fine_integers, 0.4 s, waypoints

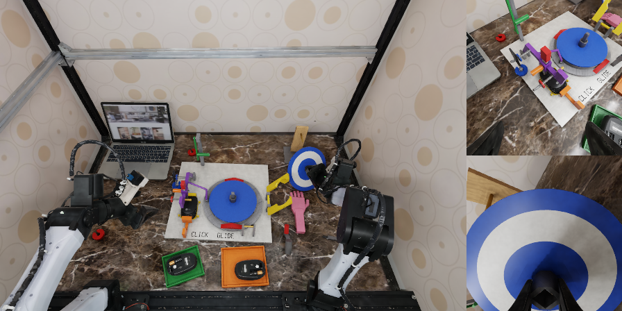R 455 -364 87, 82 24 -53, -34 -54 -77, 27. L 257 221 190, 54 -51 -67, -69 -73 0, 90. Camera -135 -54 879, 65 0 -76, -1 -100 0
45487,-36356,8675,-20972,9434,-9711,2691,25680,22097,18995,24410,-9700,10865,9009

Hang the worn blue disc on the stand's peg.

47641,-34990,13696,-15666,12826,-11753,0,25674,22095,18982,24411,-9701,10860,8996
